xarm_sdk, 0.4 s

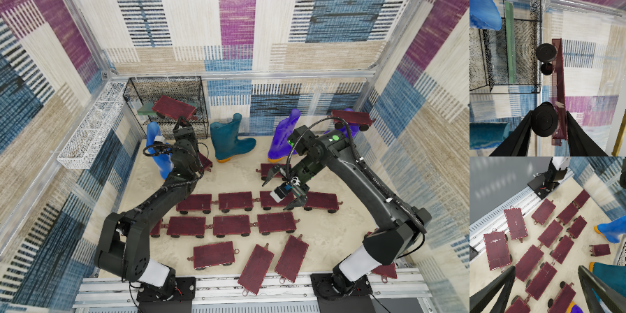R 209 -71 285, -20 60 -77, 72 63 30, 92. L 467 238 365, 96 24 16, -18 3 98, 45. Camera -114 57 879, 63 0 -78, -2 -100 -2
right.set_servo_cartesian([208.5, -70.9, 285.3, 158.7, -34.2, 143.4])
right.set_gripper_position(845)
left.set_servo_cartesian([466.8, 238.3, 364.7, 80.5, 4.0, 103.6])
left.set_gripper_position(411)

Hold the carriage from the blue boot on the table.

right.set_servo_cartesian([208.3, -70.7, 285.6, 158.7, -34.2, 143.4])
right.set_gripper_position(849)
left.set_servo_cartesian([424.0, 113.6, 340.2, 76.1, -2.0, 64.9])
left.set_gripper_position(251)
